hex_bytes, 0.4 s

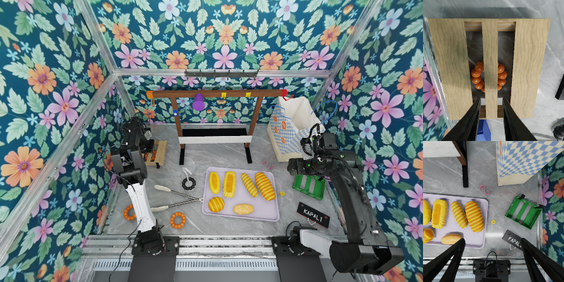R 386 654 377, 0 91 41, 100 0 0, 93. L -355 830 585, 1 99 14, 100 -1 2, 35. Camera 901, 1 78 63, 100 -1 0

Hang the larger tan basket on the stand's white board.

8008008008008008000007FB7EC8BC809803803A2C
